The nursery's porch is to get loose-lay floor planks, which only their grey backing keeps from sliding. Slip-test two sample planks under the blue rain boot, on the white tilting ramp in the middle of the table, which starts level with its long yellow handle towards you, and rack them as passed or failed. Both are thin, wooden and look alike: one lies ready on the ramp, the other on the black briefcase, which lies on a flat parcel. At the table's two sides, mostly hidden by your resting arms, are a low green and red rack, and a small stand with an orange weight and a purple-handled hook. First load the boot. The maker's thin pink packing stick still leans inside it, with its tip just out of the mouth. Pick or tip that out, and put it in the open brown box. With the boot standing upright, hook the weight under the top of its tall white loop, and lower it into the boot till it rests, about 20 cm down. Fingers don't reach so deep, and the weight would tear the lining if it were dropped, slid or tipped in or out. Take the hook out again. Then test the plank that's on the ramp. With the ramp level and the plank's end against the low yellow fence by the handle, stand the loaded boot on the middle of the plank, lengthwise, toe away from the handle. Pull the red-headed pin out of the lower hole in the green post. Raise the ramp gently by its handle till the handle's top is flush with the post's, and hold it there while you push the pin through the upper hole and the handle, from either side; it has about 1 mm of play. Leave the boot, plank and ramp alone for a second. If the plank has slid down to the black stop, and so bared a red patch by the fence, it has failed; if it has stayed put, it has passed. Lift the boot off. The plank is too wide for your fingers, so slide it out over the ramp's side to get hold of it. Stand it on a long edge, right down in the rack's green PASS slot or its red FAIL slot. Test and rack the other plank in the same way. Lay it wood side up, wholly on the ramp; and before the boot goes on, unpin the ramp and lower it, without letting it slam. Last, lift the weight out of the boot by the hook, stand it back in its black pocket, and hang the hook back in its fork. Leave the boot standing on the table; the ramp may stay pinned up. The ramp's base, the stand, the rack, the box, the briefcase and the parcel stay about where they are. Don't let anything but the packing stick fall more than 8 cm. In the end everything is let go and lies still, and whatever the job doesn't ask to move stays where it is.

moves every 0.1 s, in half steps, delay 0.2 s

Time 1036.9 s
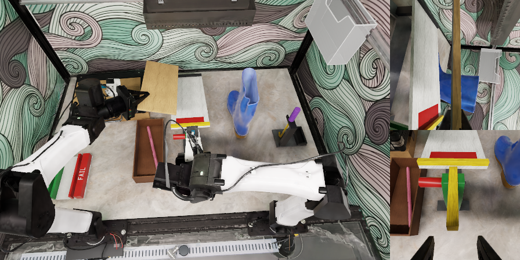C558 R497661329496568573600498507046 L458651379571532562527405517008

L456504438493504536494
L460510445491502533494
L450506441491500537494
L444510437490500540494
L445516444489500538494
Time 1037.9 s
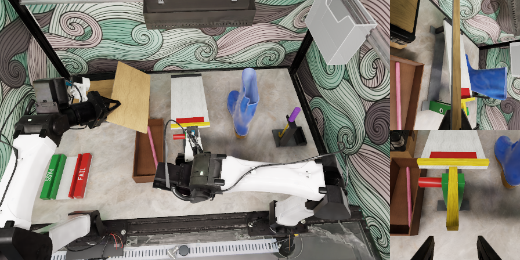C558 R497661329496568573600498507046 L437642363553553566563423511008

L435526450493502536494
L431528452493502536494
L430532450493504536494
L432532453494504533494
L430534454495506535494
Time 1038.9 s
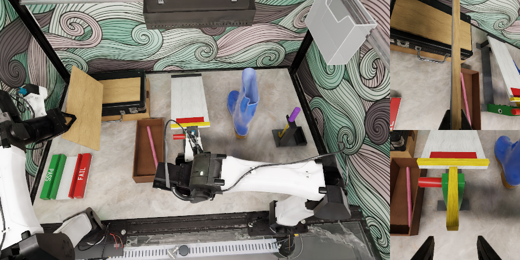C558 R497661329496568573600498507046 L406643351524564573589455510008

L448542440491512528494
L453546437490512526494
L464548440489514520494
L471550436488514519494
L473550432488516519494
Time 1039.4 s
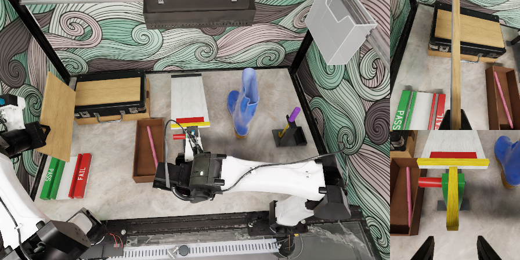C558 R497661329496568573600498507046 L386644341503567574598483511008

L482548436489514513494
L488550433489516513494
L492552433489518513494
L499550441491516508494
L507564448491516505494
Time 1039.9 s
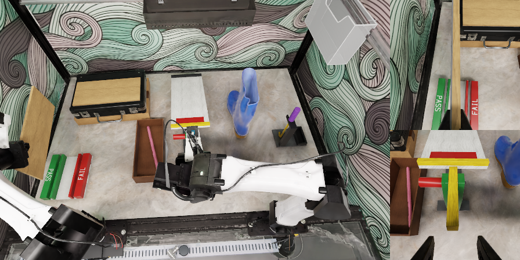C558 R497661329496568573600498507046 L374648328488569571599506512008

L511576455494516501494
L516576463495514496494
L517574477500514491494
L518566492503514489494
L522566499506512485494
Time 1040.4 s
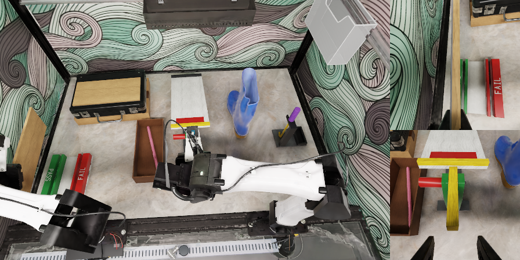C558 R497661329496568573600498507046 L369657317481572567598519508008

L524556502506508483494
L525550504506506483494
L526544506507506480494
L529542507506504478494
L531540506508504477494
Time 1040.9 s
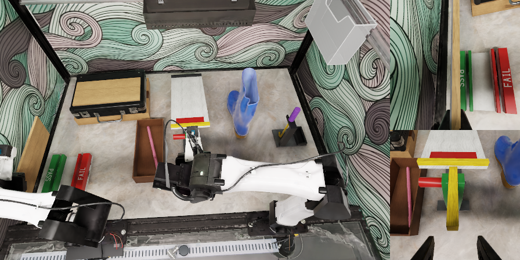C558 R497661329496568573600498507046 L367665315480572566597522505008

L532542505507504475494
L532542505507504475494
L533542506507504475494
L534538508508502473494
L535532510508502473494
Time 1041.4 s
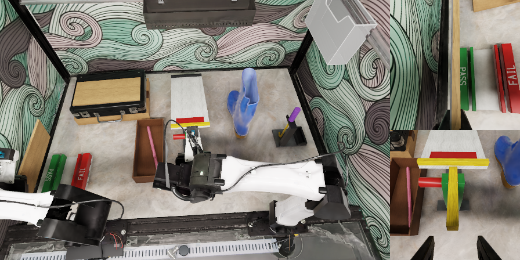C558 R497661329496568573600498507046 L366668315479572566597524504008

L535528510508502473494
L537526509508502473494
L540528510507502471494
L540528510507502471494
L536524507506502474494
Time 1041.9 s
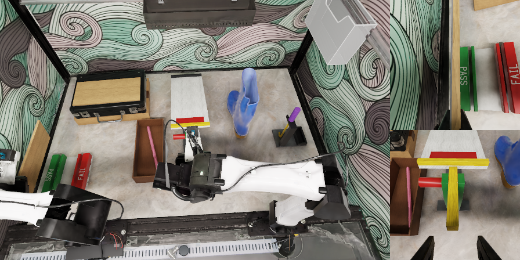C558 R497661329496568573600498507046 L366669315480572567597524504008

L529514507504502479494
L521506504504500486494
L513502502502500492494
L507502501
hold
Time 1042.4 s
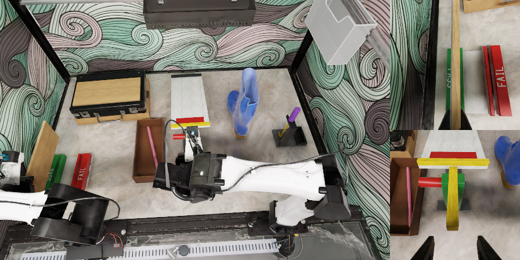C558 R497661329496568573600498507046 L370672316488572569599514503008

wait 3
L497506499
L496512500
L496512500
L492514502
L488514502
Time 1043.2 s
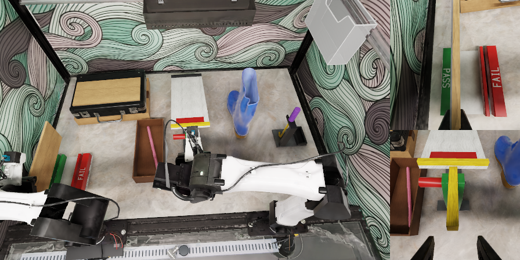C558 R497661329496568573600498507046 L372674316490572569599511503008

L488512502
L487512501
L487514501
L489516501
L489516501
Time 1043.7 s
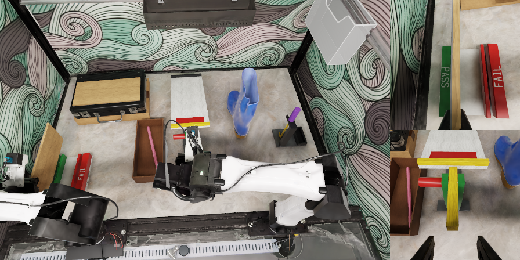C558 R497661329496568573600498507046 L371676316490572569599511504008

L489512501
L488512500
L489508501
L491504500
L493504499
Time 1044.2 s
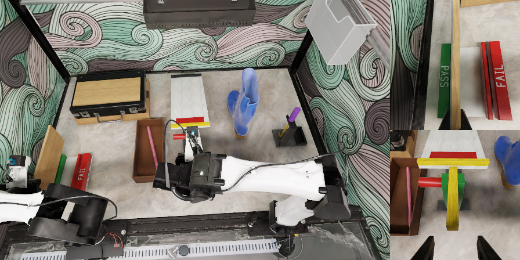C558 R497661329496568573600498507046 L371679316490572569599511504008

L496506500
L498506501
L500506500
L503508501
L503508501
L500512500497502499494
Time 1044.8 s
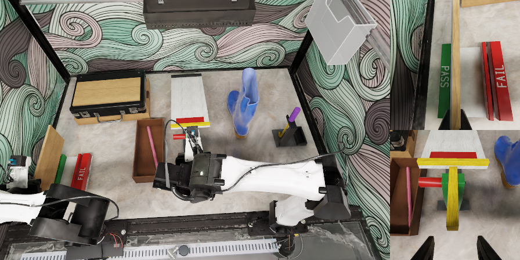C558 R497661329496568573600498507046 L371679316489571569599512504008

L496514500497502495494
L491516500497502490494
L487516501496502489494
L484520500495502487494
L486522499495502487494
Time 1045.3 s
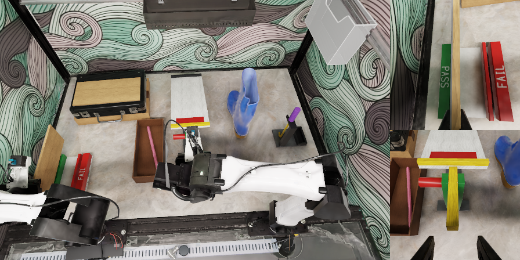C558 R497661329496568573600498507046 L371679316489571569599511504008

L487528498491502489494
L487532498490502490494
L491534496489502493494
L491540496485504494494
L500500500500500500494
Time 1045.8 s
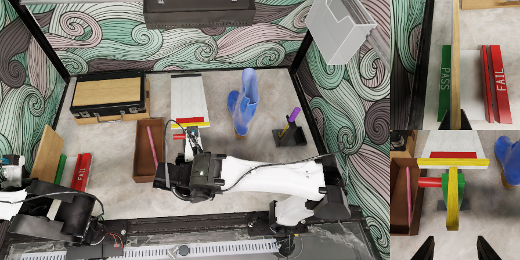C558 R497661329496568573600498507046 L369679317494571570600503505008

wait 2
L502506499
L502500496498502505494
L503496494497502511494
L503492494496502514494
L502492492495504516494
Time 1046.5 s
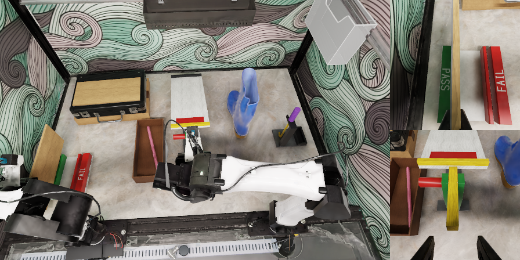C558 R497661329496568573600498507045 L369679317495571570600502505008

L500492491493504520494
L497500490493504516494
L495506491493502513494
L491512492494502510494
L489516493494500510494
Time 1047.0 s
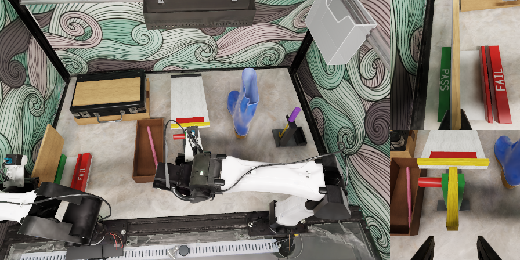C558 R497661329496568573600498507045 L370678317492570570600508504008

L486508492494500510494
L486508492494500510494
L487510493493500508494
L491510492493500508494
L493512492493500508494
